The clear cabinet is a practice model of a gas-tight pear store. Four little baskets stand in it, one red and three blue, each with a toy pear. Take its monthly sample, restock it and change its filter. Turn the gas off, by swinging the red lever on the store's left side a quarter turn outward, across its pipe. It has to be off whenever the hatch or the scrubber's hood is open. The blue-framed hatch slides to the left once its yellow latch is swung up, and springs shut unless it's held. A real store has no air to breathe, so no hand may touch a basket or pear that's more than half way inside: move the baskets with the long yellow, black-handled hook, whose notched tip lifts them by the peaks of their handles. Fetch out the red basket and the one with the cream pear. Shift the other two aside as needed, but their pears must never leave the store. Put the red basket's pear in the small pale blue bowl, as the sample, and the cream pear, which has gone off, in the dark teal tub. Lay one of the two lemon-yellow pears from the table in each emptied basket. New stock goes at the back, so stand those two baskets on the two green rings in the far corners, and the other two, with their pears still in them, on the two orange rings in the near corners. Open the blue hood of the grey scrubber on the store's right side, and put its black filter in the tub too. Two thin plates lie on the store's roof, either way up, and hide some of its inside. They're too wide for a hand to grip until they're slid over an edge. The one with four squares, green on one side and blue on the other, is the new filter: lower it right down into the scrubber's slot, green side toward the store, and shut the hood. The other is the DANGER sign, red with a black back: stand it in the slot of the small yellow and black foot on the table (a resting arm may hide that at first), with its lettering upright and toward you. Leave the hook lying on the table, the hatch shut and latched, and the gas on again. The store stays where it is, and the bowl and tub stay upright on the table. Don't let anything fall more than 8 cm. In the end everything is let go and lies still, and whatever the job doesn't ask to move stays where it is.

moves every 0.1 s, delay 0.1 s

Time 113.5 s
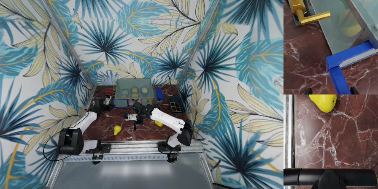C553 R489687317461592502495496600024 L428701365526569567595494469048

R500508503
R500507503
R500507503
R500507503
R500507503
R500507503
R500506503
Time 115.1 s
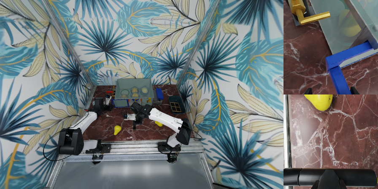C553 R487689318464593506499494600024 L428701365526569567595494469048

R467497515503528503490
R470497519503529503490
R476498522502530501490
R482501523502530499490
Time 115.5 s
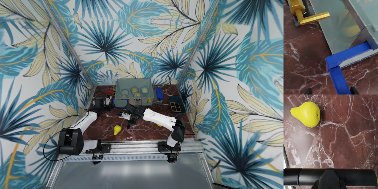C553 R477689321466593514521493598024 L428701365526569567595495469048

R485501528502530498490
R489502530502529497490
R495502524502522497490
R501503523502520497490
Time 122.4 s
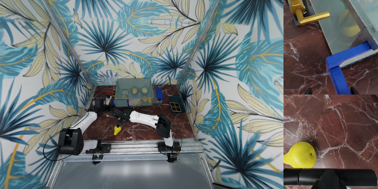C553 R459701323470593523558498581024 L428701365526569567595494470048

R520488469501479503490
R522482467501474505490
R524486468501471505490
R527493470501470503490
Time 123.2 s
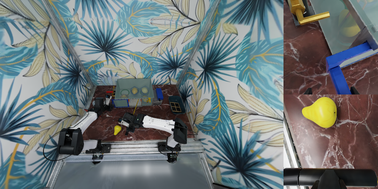C553 R477699308462592509523499597024 L428701365526569567595494470048

R532501487499477499490
R535501486499475498490
R530503487498479497490
R534503488498476497490
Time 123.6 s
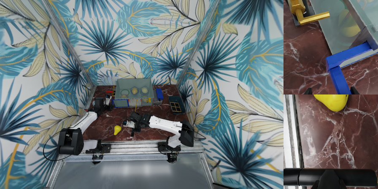C553 R487699306461592503505499600024 L428701365526569567595494470048

R536503489498472498490
R544504494497469498490
R546503495497466499490
R542502500496464499490
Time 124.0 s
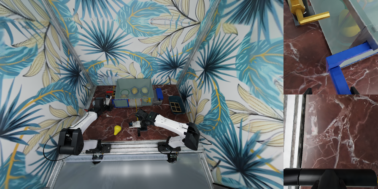C553 R499700308463593496485498599024 L428701365526569567595494470048

R539502503495463499490
R536501508494463499490
R531499513494463500490
R520498505494470501490
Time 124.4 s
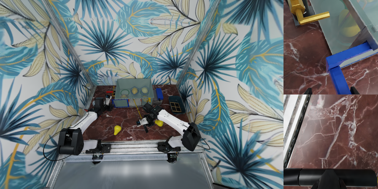C553 R512700316467593487459498591024 L428701365526569567595494470048

R517498506493472501490
R517498506492475500490
R514498506492478500490
R509500507492484499490
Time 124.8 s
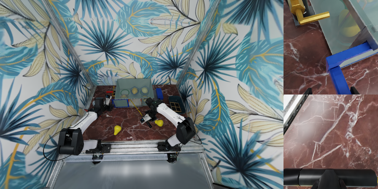C553 R517700324471594481440497580024 L428701365526569567595494470048

R504500502491488498490
R501501502491491497490
R499502499491495497490
R499502496490498496490
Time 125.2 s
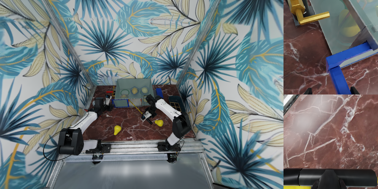C553 R517701330472594478432497573024 L428701365526569567595494470048

R500501492490499496490
R500501493492499497490
R501502493494499498490
R501502493495499498490
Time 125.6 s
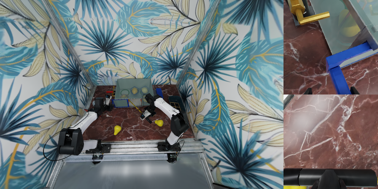C553 R516701332473593477431498573024 L428701365526569567595494470048

R500503496496499498490
R499503498497499499490
R499503497496499499490
R500502495495499498490
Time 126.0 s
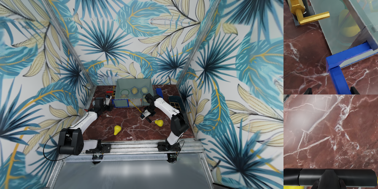C553 R515701333472594479431496573024 L428701365526569567595494470048

R501502492494499498490
R501502492494499498490
R501502492494499498490
R501502492494499498490
R501502491494499498490
R501502491494499498490
R502502492494499498490
R502502492494499498490
R502502492494499498490
R501502492494499498490
R501502492494499498490
R502502492494499498490
R502501492494499498490
R502501492494499498490
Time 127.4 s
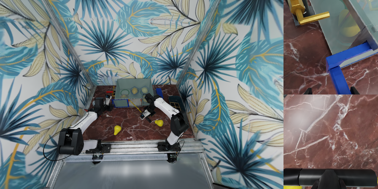C553 R515701334472594480431495573024 L428701365526569567595494470048

R501501492494499498490
R502501492494499498490
R502501491494499498490
R502501491494499498490
R502501491494499498490
R502501491494499498490
R502501491494499498490
R502501492495499498490
R501500494496499499490
R500499496
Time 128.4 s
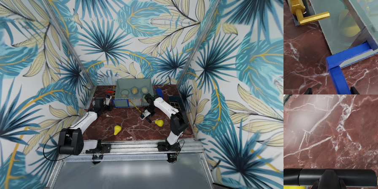C553 R516702333474594477431499573024 L428701365526569567595494470048

R493497498496500502490
R486495498494501503490
R482495502495501503490
R481495504496501503490
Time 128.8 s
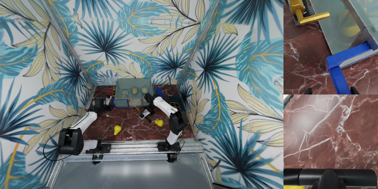C553 R514701334474593475431500573024 L428701365526569567595494470048

R484494505497501502490
R486494505497501501490
R488493504497501501490
R489492502496501501490
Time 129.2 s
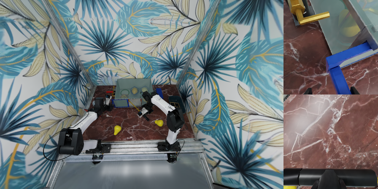C553 R510699337473593475431499572024 L428701365526569567595494470048

R492489499497501501490
R493487497497501502490
R496478493501501504490
R498469492503500506490
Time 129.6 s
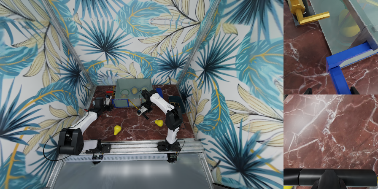C553 R508696340472593475431498572024 L428701365526569567595494470048

R498466493505500506490
R497461495506500507490
R495469497506500507490
R494478498505500506490
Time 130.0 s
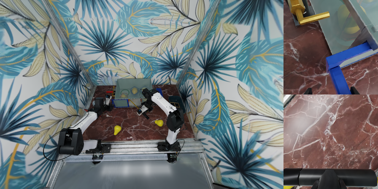C553 R509690338471593477431496572024 L428701365526569567595494470048

R496488498503500504490
R497492499502500503490
R498495500502500502490
R499498501501500501490
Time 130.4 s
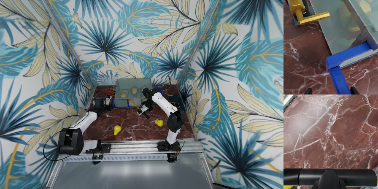C553 R509689338471593477431496572024 L428701365526569567595494470048

R500500501501500500490
R500501502
R499500503
R498500503
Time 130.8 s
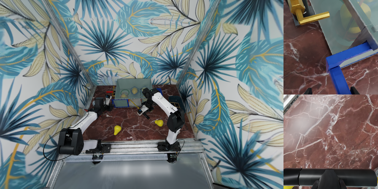C553 R509689337472593476431497572024 L428701365526569567595494470048

R498500503
R498500503
R498500503
R498500503
R497500503
R497500503
R497500502
R498500503
R498500503
R498500503
R497500502
R491499496504506503490
R485497489505513505490
R481496479506520505490
R479489476508526505490
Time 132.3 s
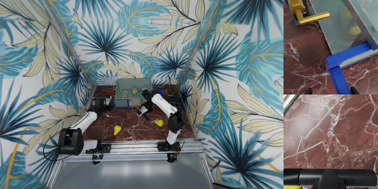C553 R509692334472593477435499576024 L428701365526569567595494470048

R475487479508529506490
R472489483507532506490
R469492489506533506490
R467493493506534506490
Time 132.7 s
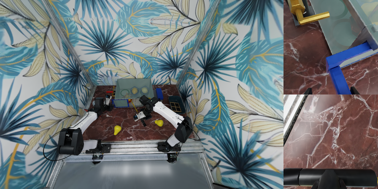C553 R503690322467594487453496588024 L428701365526569567595494470048

R465492497506535507490
R464490499506535508490
R469490496506530508490
R476491494506525508490
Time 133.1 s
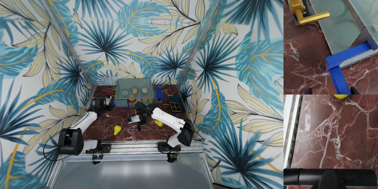C553 R495691315466594496479496598024 L428701365526569567595494470048

R482491495506519508490
R489493498506513506490
R492494502507509505490
R494496503508506505490
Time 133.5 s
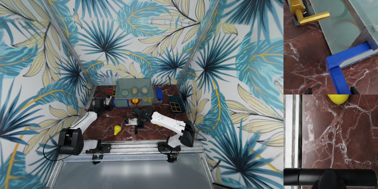C553 R492692309466594500492497600024 L428701365526569567595494470048

R494495504508504505490
R493492507508503506490
R491490509508503506490
R491489507506502506490
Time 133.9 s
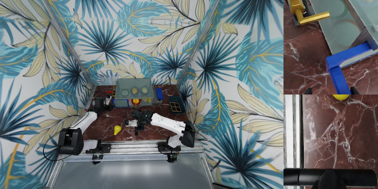C553 R492694308468595501494497600024 L428701365526569567595494470048

R492489504503501506490
R492488501501500506490
R493488499500499506490
R492488500501500506490
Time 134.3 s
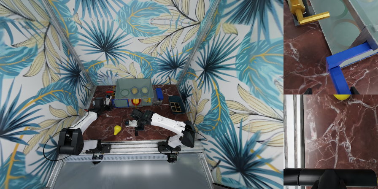C553 R493694307468595500494498600024 L428701365526569567595494470048

R492488502502500506490
R492488502502500506490
R492488502502500506490
R492488502502500506490
R492488502502500506490
R492488502502500506490
R493489503502500506490
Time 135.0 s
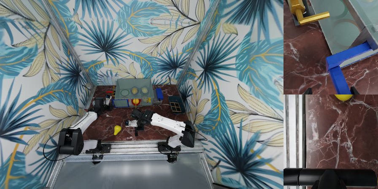C553 R492694306468595499494499600024 L428701365526569567595494470048

R494490503502501505490
R495493504502501504490
R495494505503501503490
R496495505503501503490
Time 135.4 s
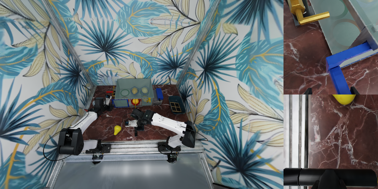C553 R492692306465594498493500600024 L428701365526569567595494470048

R496495505503501503490
R496495505503501503490
R496495505503501502490
R496495505503501502490
R496495505503501502490
R496496505503501502490
R497496505503501502490
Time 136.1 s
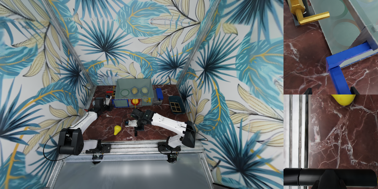C553 R491692306465594498493500600024 L428701365526569567595494470048

R497497505503501502490
R497497505503501502490
R497497505503501502490
R497497505503501502490
R497497505503501501490
R498498504
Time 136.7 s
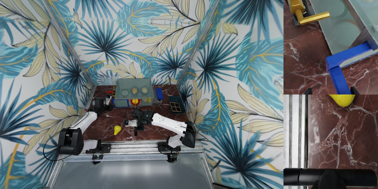C553 R491691306464593498494499600024 L428701365526569567595494470048

R498499503
R499499503
R499499502
R499499502
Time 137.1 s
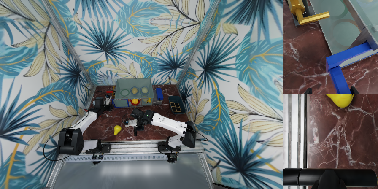C553 R491691306464593499494499600024 L428701365526569567595494470048

R499499502
R499499502
R498499502
R498499502
R499499501
hold
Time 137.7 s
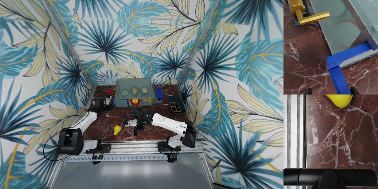C553 R491691307464593500494498600024 L428701365526569567595494470048

hold
R500501497503501501490
R500502493505502501490
R501503483504502501490
R504507476502503499490
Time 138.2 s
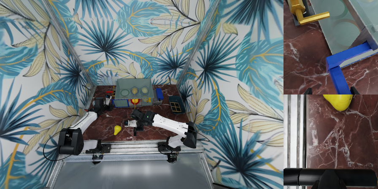C553 R490689305461592503494494600024 L428701365526569567595494470048

R505510472500503498490
R505510472501504498490
R506509473501504498490
R506509473500505498490
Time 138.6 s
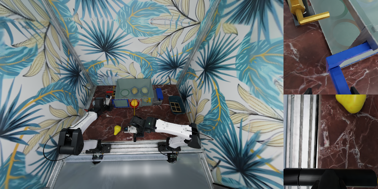C553 R490689295460592504494493600024 L428701365526569567595494470048

R508508469500504497490
R513506457498503496490
R519507446495499494490
R522506435492493494490
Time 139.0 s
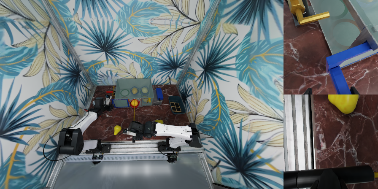C553 R489691294460590517504483599026 L428701365526569567595494470048

R521505435488489494473
R521505425484478494472
R519505425482476494472
R519506425482476494490
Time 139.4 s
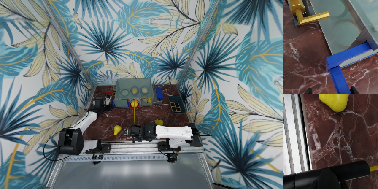C553 R489690295461589526511477597028 L428701365526569567595494470048

R518506426481476493490
R518507426481476493490
R517507426480476494490
R517506426480476494490
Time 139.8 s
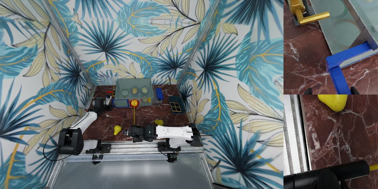C553 R490690295461588527511476596028 L428701365526569567595494470048

R517506426480476494490
R517507426480476494490
R517507426480476494490
R517507426480477494490
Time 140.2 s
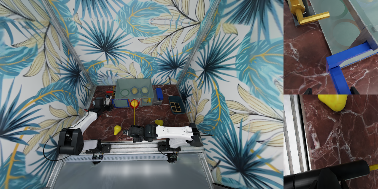C553 R490690295461588527511475596028 L428701365526569567595494470048

R517507426480476494490
R517507426480476494490
R517507426479476494490
R500500500500500500490
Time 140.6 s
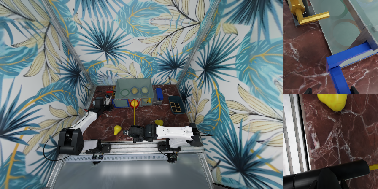C553 R490690295461588527511475596029 L428701365526569567595494470048

hold
R501501501
hold
R500501499
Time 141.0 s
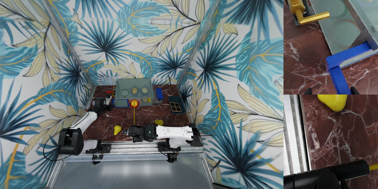C553 R490690295461588527511476596029 L428701365526569567595494470048

R500500500500500500490
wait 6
R500504501
R501507501
R501508502
R502511502
R503514503
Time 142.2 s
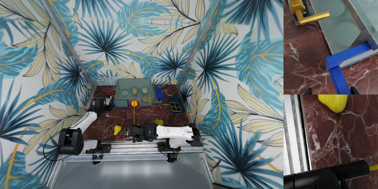C553 R489690295460588526511476596028 L428701365526569567595494469048

R504516503
R504514503
R504511502
R504509501
